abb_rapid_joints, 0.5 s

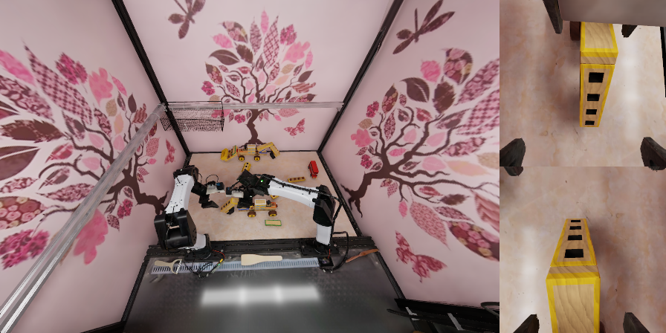R joints 58 111 95 -46 -14 -26, 215 122 149, 3 52 -85, 100 -4 2, 63. L joints 10 82 69 -84 35 100, 226 243 170, 0 -58 -82, -100 -1 1, 88. Camera -140 80 871, 64 -3 -77, -4 -100 0
T_ROB_R: MoveAbsJ [58.3,110.9,95.5,-46.2,-14.3,-26.1], vmax, fine, tool0;
T_ROB_R: g_MoveTo 63.1;
T_ROB_L: MoveAbsJ [9.7,81.8,69.3,-83.6,35.1,100.2], vmax, fine, tool0;
T_ROB_L: g_MoveTo 87.9;

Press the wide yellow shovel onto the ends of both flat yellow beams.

T_ROB_R: MoveAbsJ [58.2,111.4,96.5,-45.8,-16.1,-26.7], vmax, fine, tool0;
T_ROB_R: g_MoveTo 64.0;
